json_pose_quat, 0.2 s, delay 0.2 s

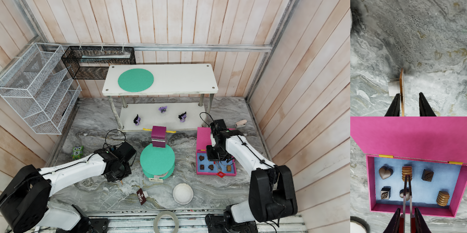R 270 -265 87, 16 0 -99, 2 -100 0, 20. L 214 177 45, 20 7 -98, 36 -93 1, 24. Camera -118 -57 882, 63 -2 -78, -2 -100 1
{"right": {"position": [0.270, -0.265, 0.087], "rotation": [0.000, 0.997, 0.012, 0.082], "gripper": 0.020}, "left": {"position": [0.214, 0.177, 0.045], "rotation": [0.017, -0.977, -0.183, -0.104], "gripper": 0.024}}

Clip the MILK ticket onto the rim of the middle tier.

{"right": {"position": [0.271, -0.265, 0.087], "gripper": 0.013}, "left": {"position": [0.207, 0.183, 0.032], "rotation": [0.028, -0.978, -0.182, -0.094]}}
